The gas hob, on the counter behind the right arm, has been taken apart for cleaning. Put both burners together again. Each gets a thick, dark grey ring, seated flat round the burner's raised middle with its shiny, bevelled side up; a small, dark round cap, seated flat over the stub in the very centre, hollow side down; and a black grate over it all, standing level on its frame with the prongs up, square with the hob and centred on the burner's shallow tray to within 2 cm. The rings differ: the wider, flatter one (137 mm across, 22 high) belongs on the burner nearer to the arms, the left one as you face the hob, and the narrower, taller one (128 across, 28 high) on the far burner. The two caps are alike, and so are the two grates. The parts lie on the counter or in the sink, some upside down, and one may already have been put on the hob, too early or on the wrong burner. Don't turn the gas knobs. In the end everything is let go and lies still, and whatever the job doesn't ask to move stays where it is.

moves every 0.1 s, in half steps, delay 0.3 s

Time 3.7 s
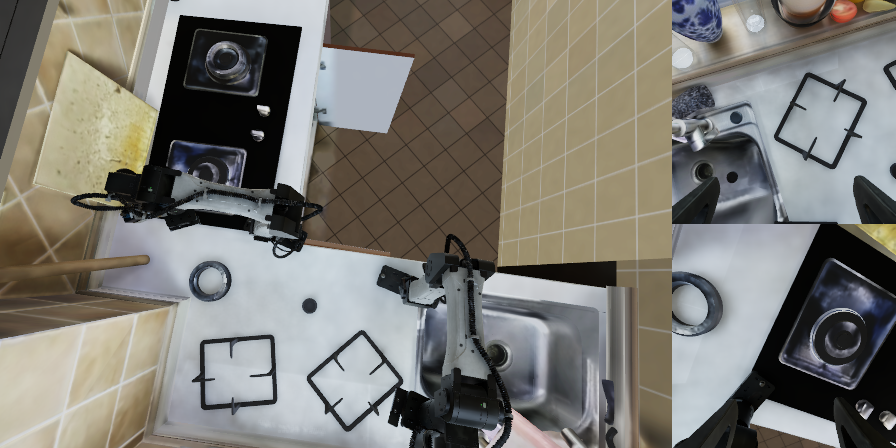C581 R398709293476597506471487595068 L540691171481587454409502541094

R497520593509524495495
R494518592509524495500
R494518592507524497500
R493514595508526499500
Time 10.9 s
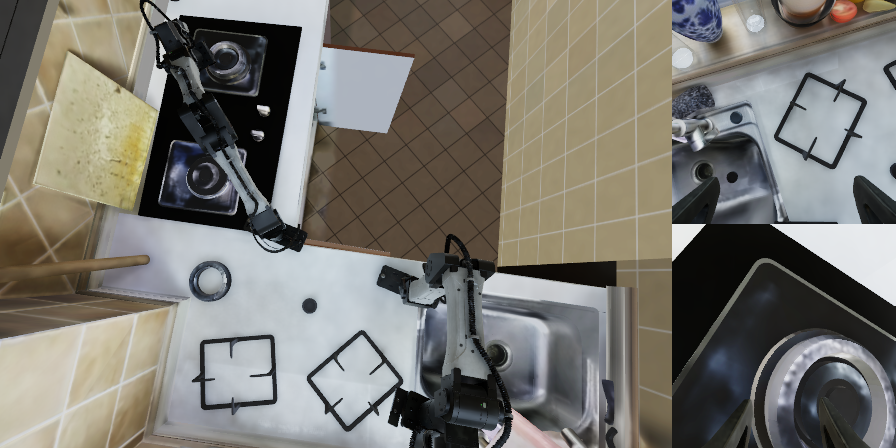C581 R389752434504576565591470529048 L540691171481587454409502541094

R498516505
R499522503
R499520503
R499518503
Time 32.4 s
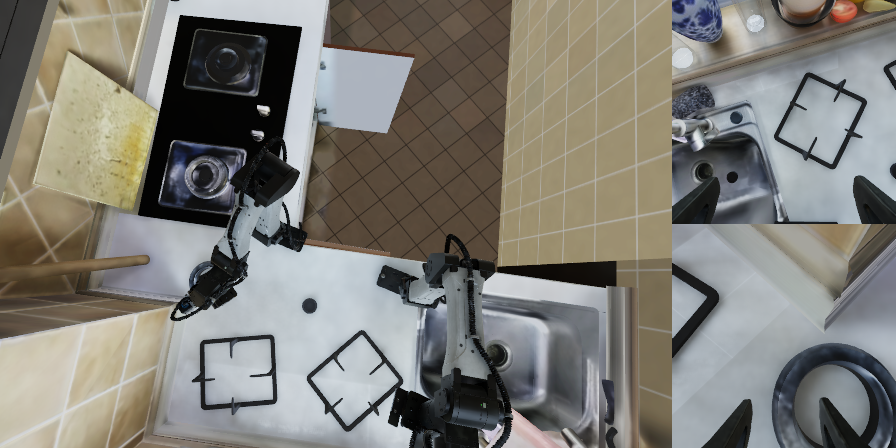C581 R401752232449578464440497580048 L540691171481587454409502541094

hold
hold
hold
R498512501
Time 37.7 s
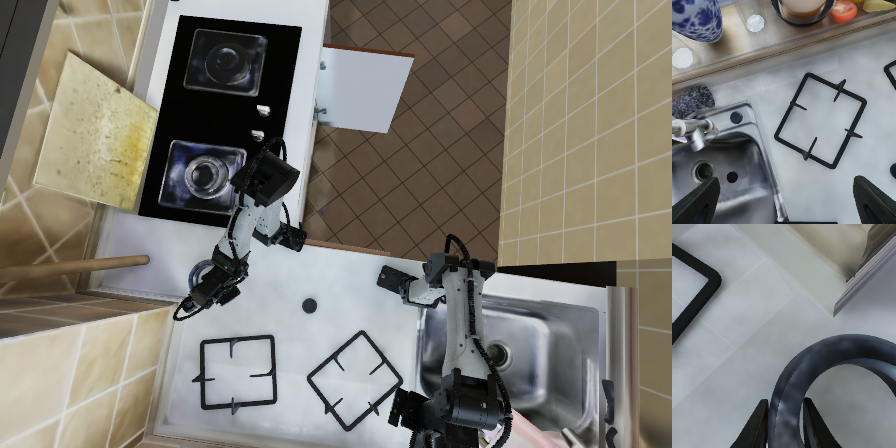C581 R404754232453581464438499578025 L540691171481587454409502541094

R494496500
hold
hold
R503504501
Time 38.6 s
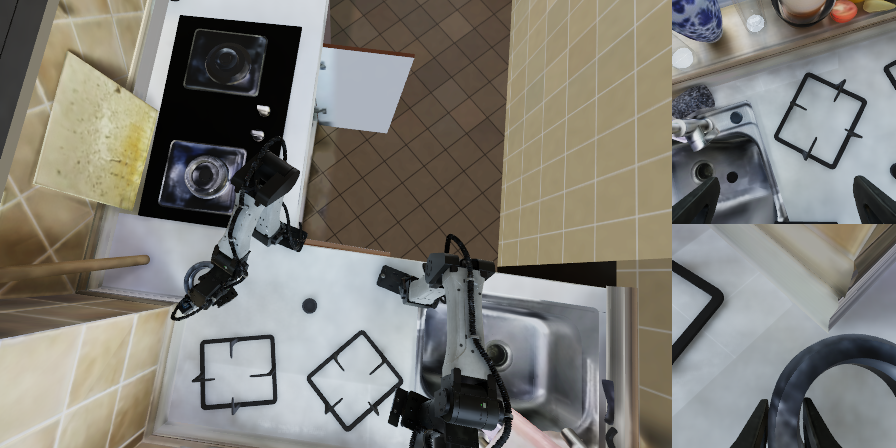C581 R401752231449577462439499579025 L540691171481587454409502541094

R508494566508506482490 L461524532494516502494
R508504589510512477490 L448538543496520501494
R511502590509512477490 L444540545497522503500
R515500584507508478490 L445540540497520503500
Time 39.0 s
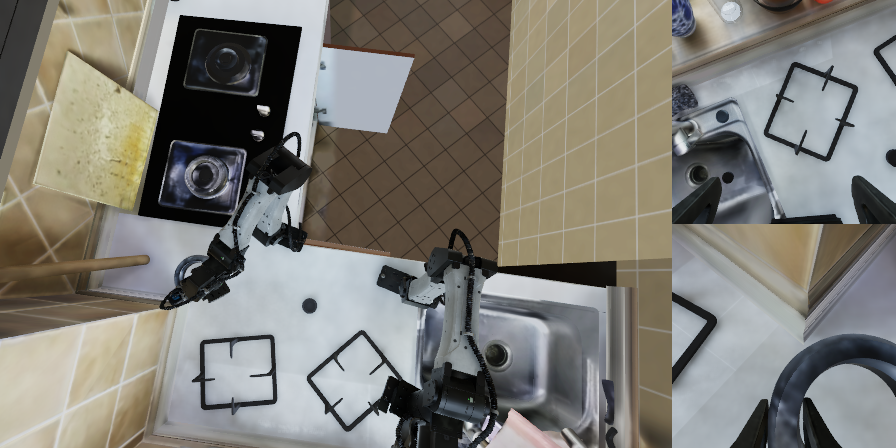C581 R397743237443574464446500584025 L534697176478589459413501550090

R519502578504508477490 L446540538495520504500
R520504576504508477490 L443540537495520504495
R521504573503506480490 L445538536495520504495
R520502569501506480490 L444536534495518504494
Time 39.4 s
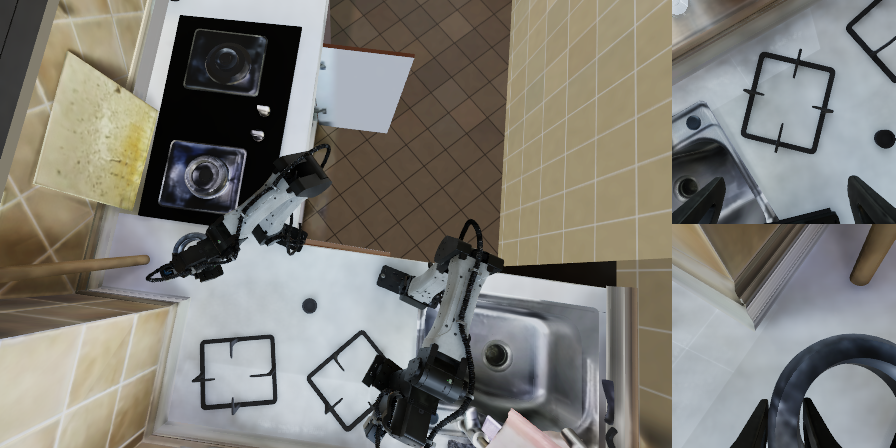C581 R394741254441577475460500592025 L525705185472590466422499562086

R517498568500506483490 L443538535494518507500
R515496563498506484490 L443540537494518507495
R515494561499506485490 L443538537494518507500
R513494557497504486490 L441536535494518507500
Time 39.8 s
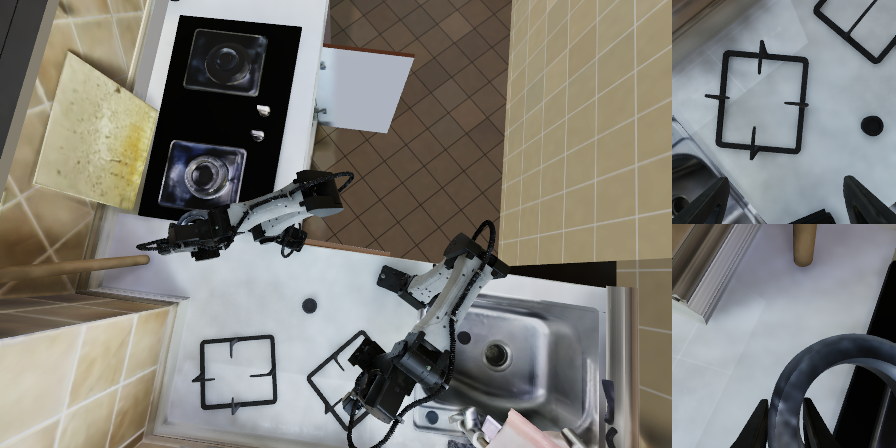C581 R392741270442580486475498597025 L516713193467590472432498573079

R511494556495504487490 L440538534494518507500
R508496555493504488490 L441540535494518507495
R507496553493504488490 L441542535495518508495
R507494551492504490490 L438544534495518508500
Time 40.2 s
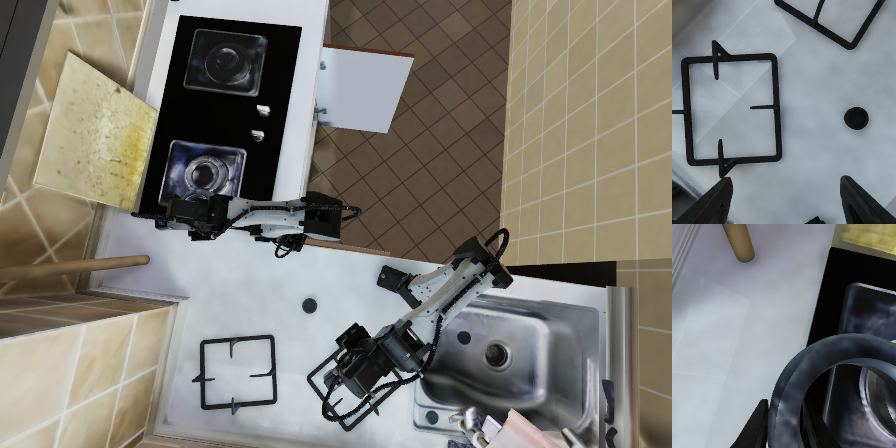C581 R392739286442581498490495599025 L507721201463590477443498582076

R503492552491506493490 L438546534497518508500
R501492553490506495490 L436548535497520508500
R499494554489506498490 L436550535497520508500
R495492553487506501490 L434550536497520508500
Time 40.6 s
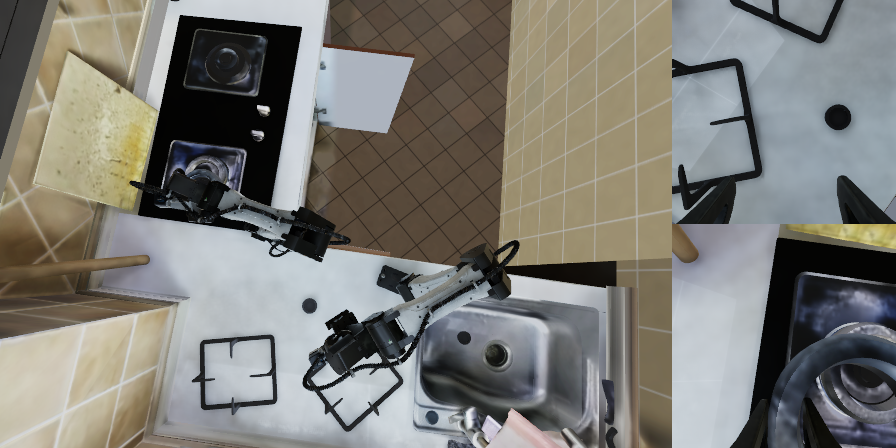C581 R392737301445583509503491600025 L498729209459589482455497589071

R489490556489506504490 L433548538497520508500
R482486560489506506490 L433548538495520508500
R477484564491508510490 L435550538495520508500
R473484570492508512490 L441558531495516508500
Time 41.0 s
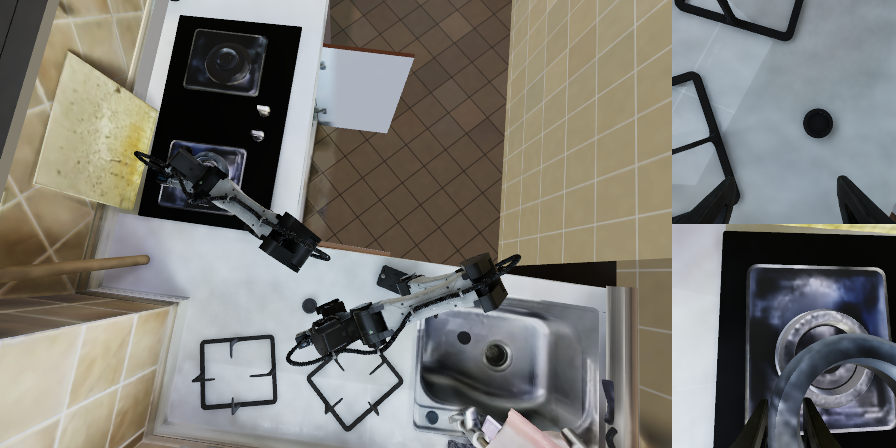C581 R394737315450585516516491598025 L490738216456589488467497594071

R473486570492510514490 L448566526495514508500
R472486573492510514490 L463574514495508508500
R472486573492510514490 L472578506495504508500
R471488575490510514490 L478550498495502508500
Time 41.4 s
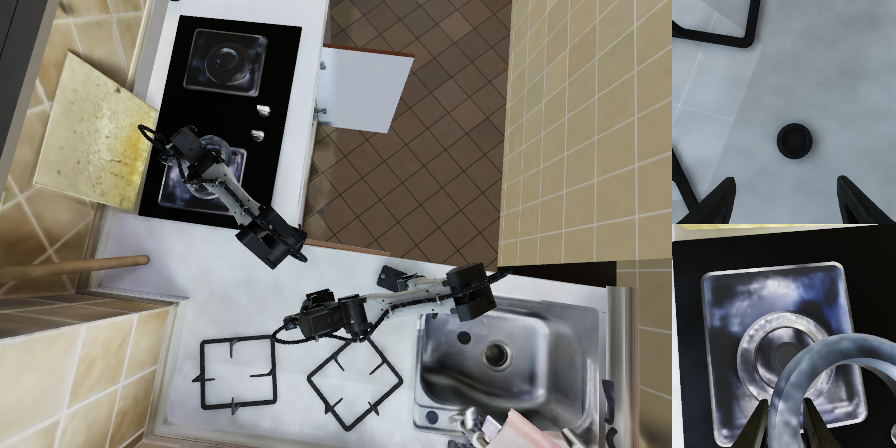C581 R395736329453586522527490596025 L482747223455589493479497598071

R472488577490512514490 L479520495495500510500
R472490577490512514490 L479498495493500511500
R472492577490514514490 L486496497495500508500
R474492578490516514490 L496502500
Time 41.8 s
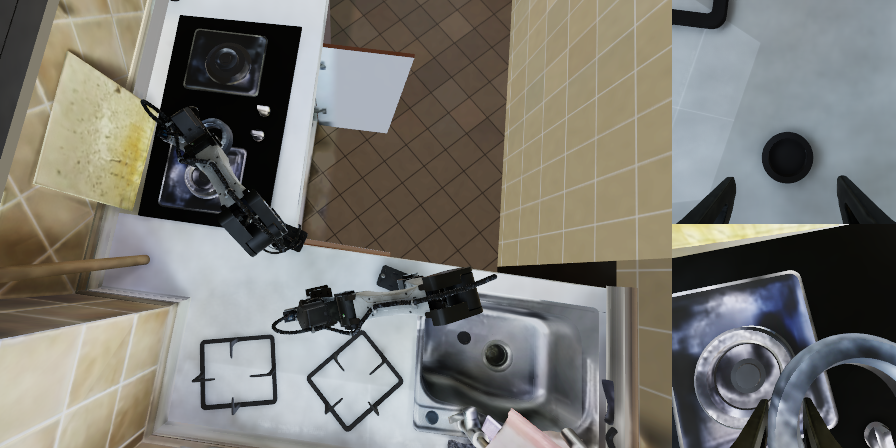C581 R394735344455585528538490592025 L480759224455589494481497598071

R477494579490518512490 L498504501
R478496583490520512490
R481498584489520511490
R483500586488522509490
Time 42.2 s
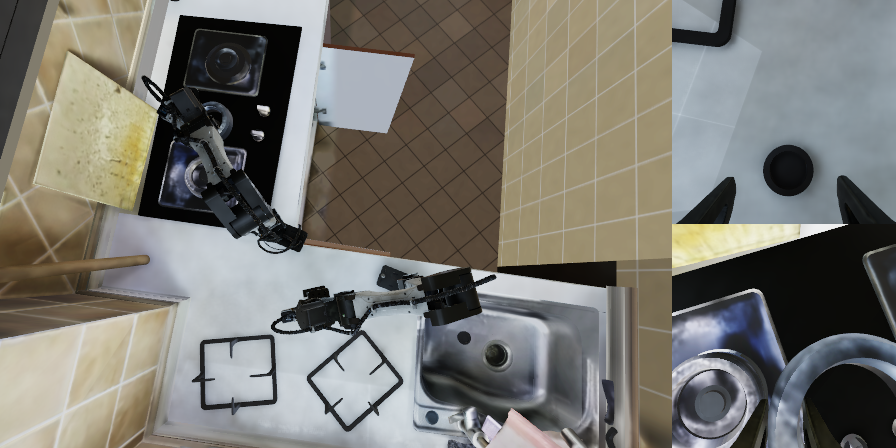C581 R393734358457584532547491588025 L478758224452587493481498598071

R486500587488522509490
R490504585488524507490
R491508583487524505490
R494512579484524504490
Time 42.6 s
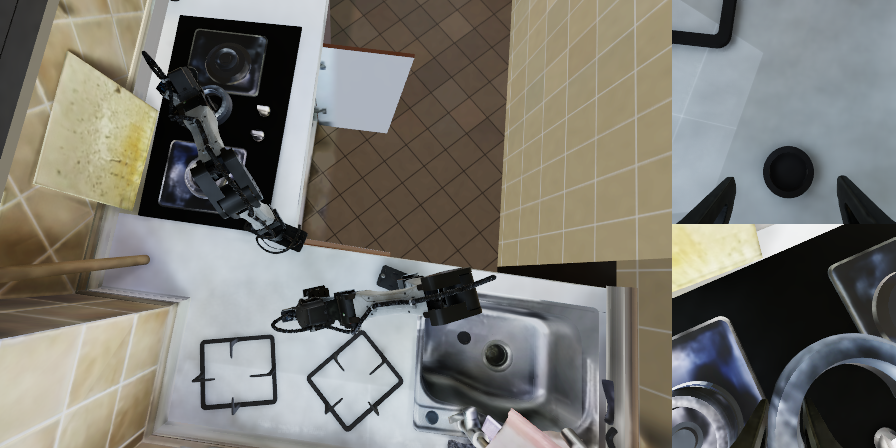C581 R391733372459584536557493582025 L477758224451587492482499598071

R496516574484524504490
R499520571482526505490
R501526570482526503490
R501528570482526503490
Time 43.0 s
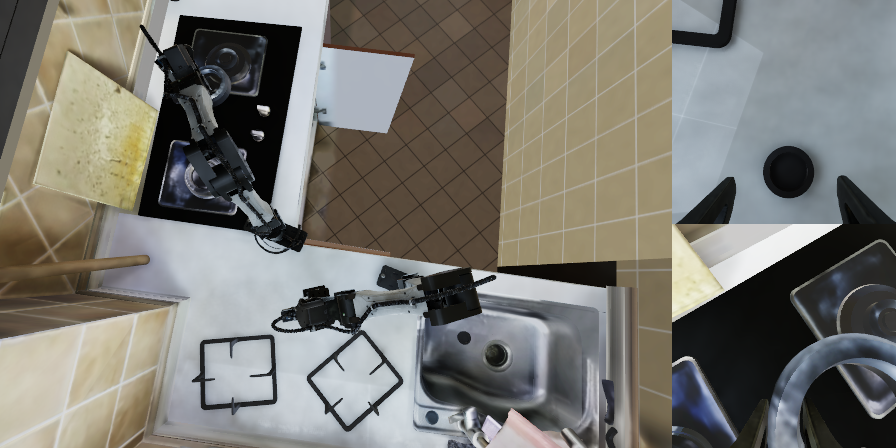C581 R389731389462582542566492574025 L477758224451587492482499598071

R501530570484526504490
R503530570486528503490
R505532571487528505490
R504532573489528506490
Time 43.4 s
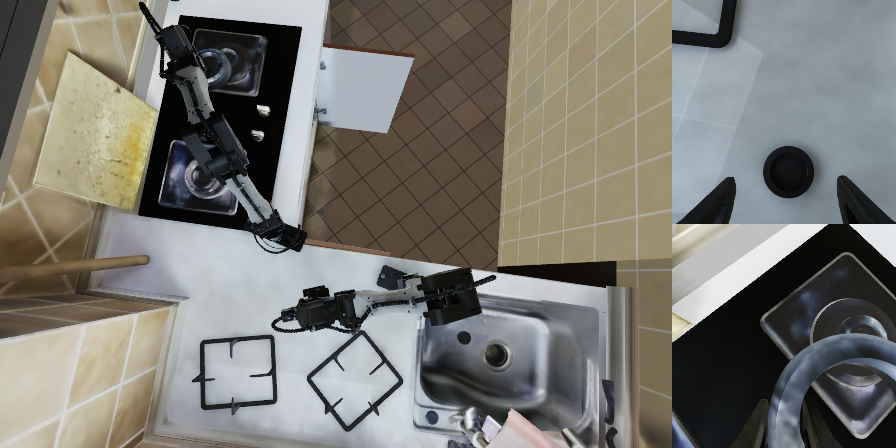C581 R389730404466581547575493565025 L477758224451587492482499598071

R507534574492528507490
R509540574495528508490
R509544574495528508490
R508540548494522507490
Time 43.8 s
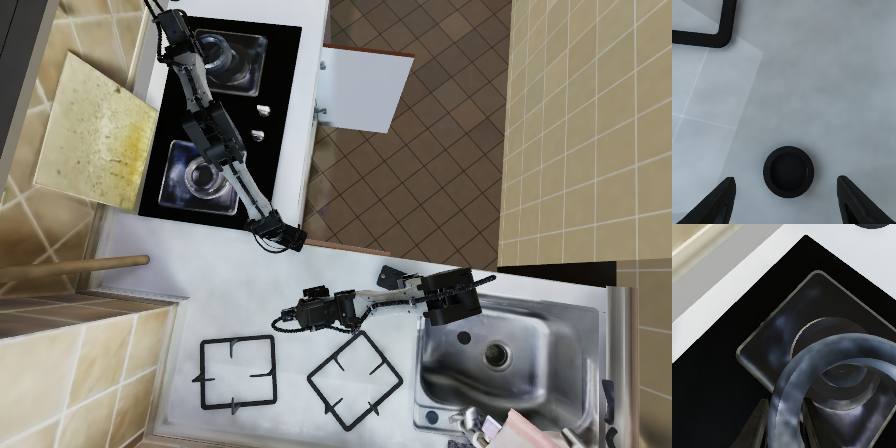C581 R388730418471579553584494555025 L477758224451587492482499598071

R507548540494518507490
R506554534494516507490
R502554540499514509490
R501556532498510507490
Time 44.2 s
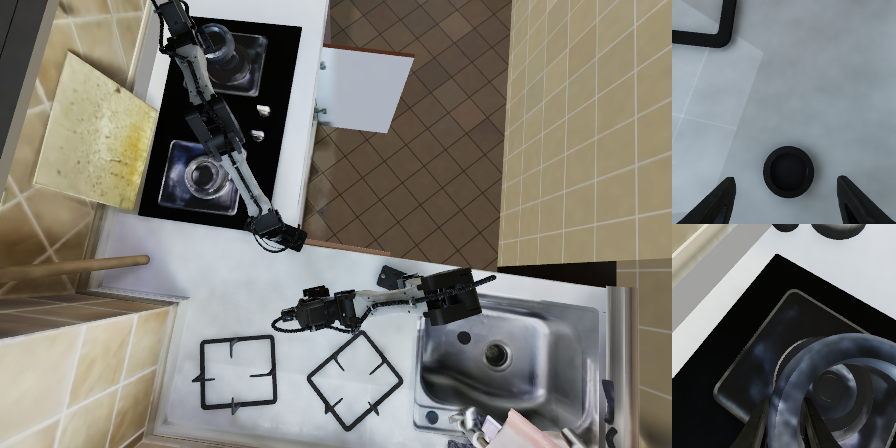C581 R389733430476577559590495544025 L477758224451587492482499598071

R503552520498506507490
R501546515500504504490
R502548510
R501556504495502504490
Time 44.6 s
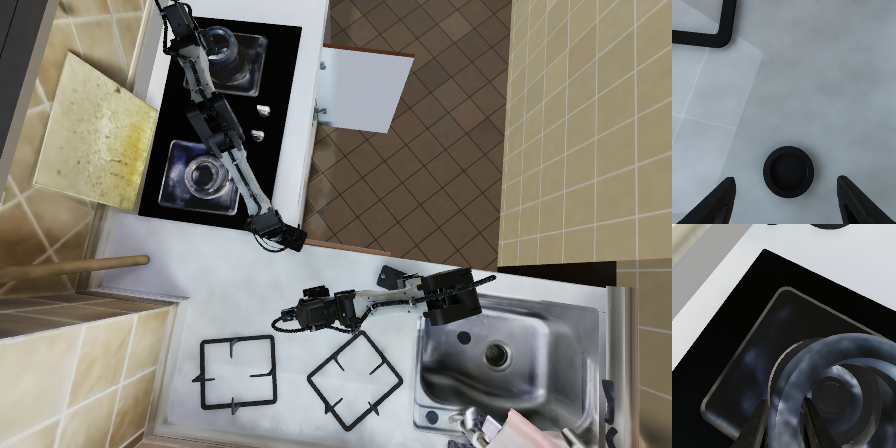C581 R390738433478577560592496539025 L477758224451587492482499598071

R502562499493502503490
R504562499493502503490
R502560499493500503490
R502556499493500503490
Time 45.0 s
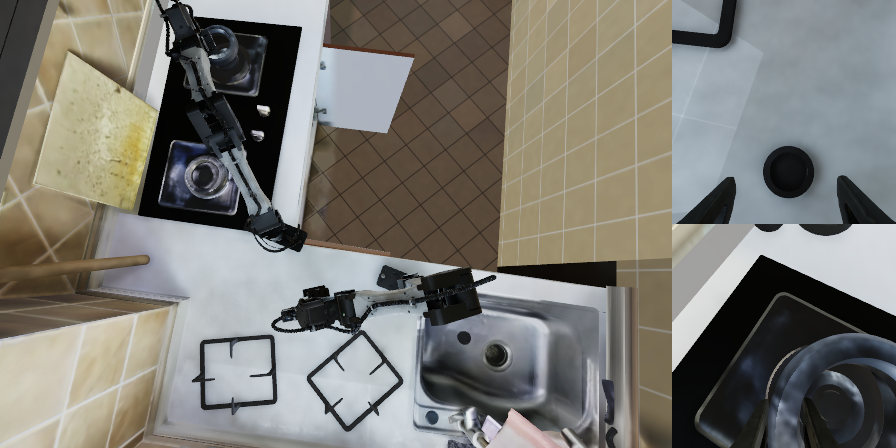C581 R390740435478575562593496538025 L477758224451587492482499598071

R502550499493500503490
R502548499493500503490
R503552497492500501490
R504552494490500502490
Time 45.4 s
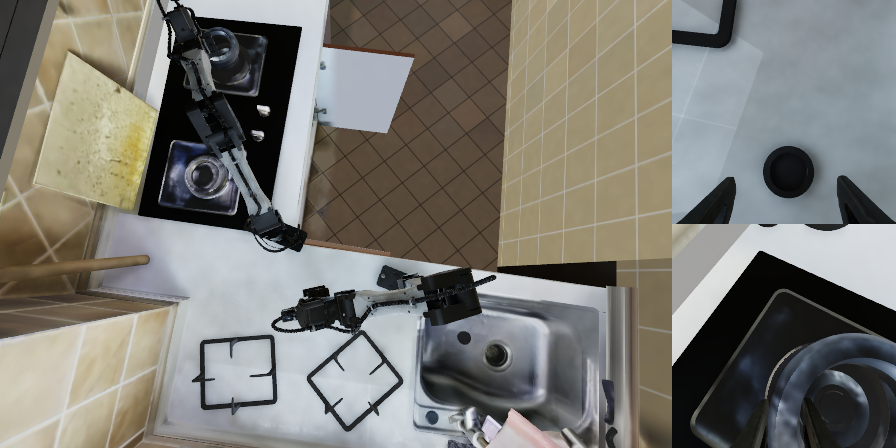C581 R390741435478575562593497537025 L477758224451587492482499598071

R504550494490500502490
R502536495492500501490
R497514497
R493496498
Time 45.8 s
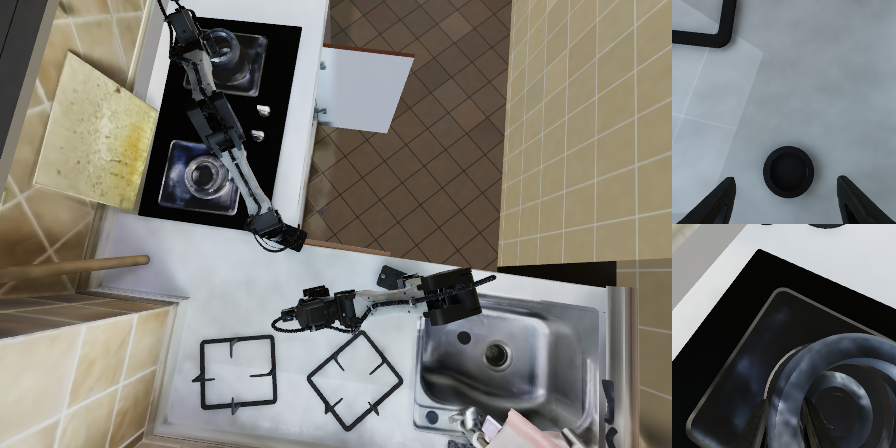C581 R390745435478576562593497537025 L477758224451587492482499598071

R491486499
R491486499
R493486498
R496486500
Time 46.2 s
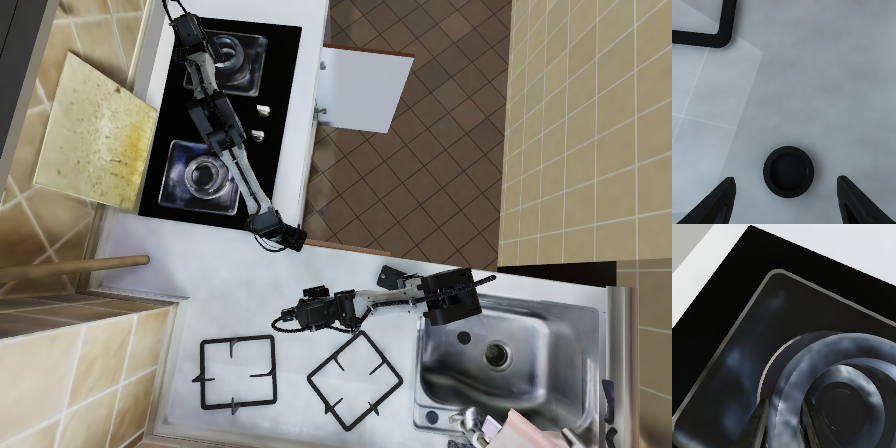C581 R391750435479578559593498536025 L477758224451587492482499598071

R496488500
R496488501
R496488501
R496488501
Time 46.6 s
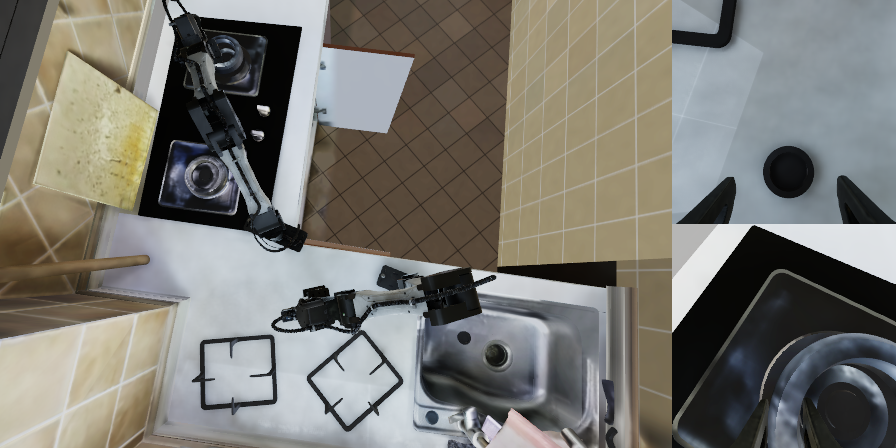C581 R391750434478578559593498537025 L477758224451587492482499598071

R498488501
R498488501
R498488501
R499488503
R501488502
R501490502
R499490503
R501490502
R501490502
R501500502 L501516502
R501508502500500500490 L501530504
R501514502 L500538504
R500516500499500498490 L490524502
R498516501 L480510497499498509500
R501516502 L476504494498498511500
R501516502 L479508495500498511500
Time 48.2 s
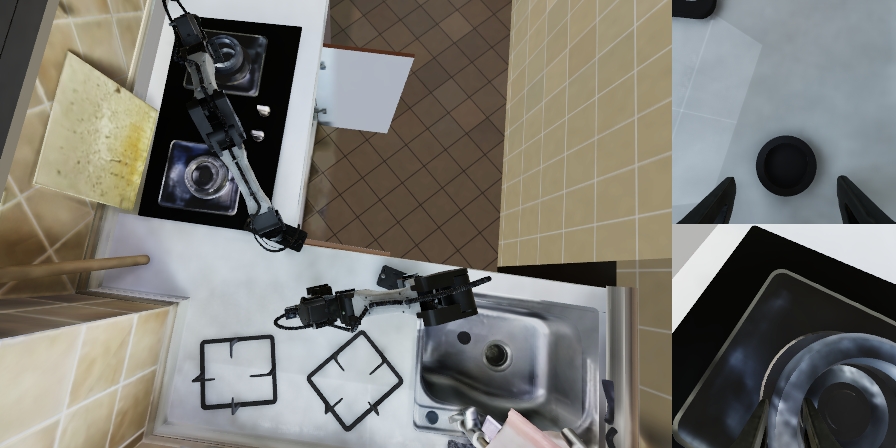C581 R391750434478578559593498537025 L481764225455589493482499598071

R503516501 L483512496499498509500
R501516502 L483510496499498509500
R503514501 L481508494499498509500
R503516501 L481504494499498509500
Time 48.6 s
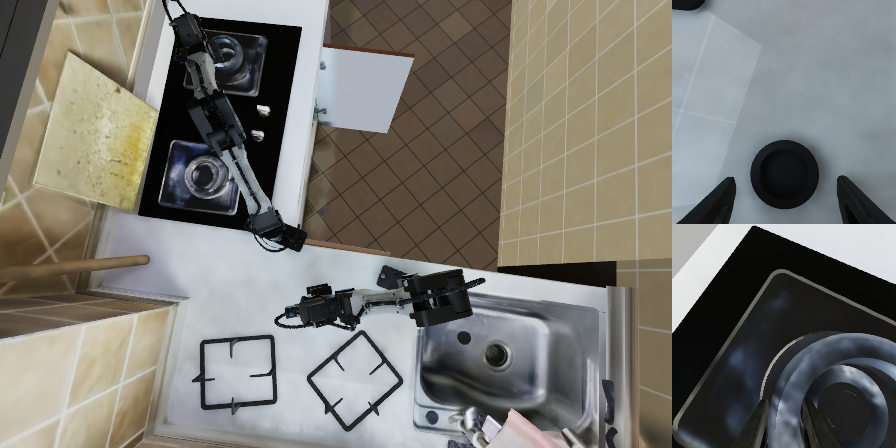C581 R391750434478578559593498537025 L480767225455589493482499598071

R503516501 L483498496499498509500
R502516499 L483494496499498509500
R502516499 L486494497498498507500
R501516497 L488494496498498507500
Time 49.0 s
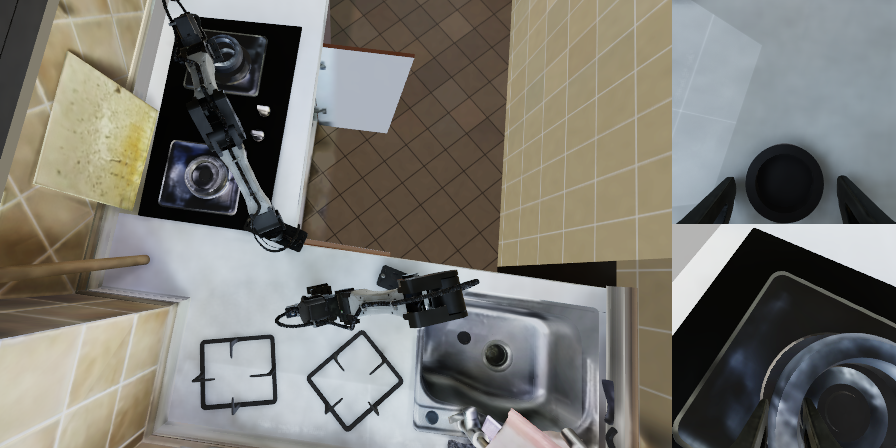C581 R390749435478577559593498537025 L480770225455589493482499598071

R504516499 L488494496498498507500
R504516499 L490496497
R504516499 L492496497
R501514497 L495498498
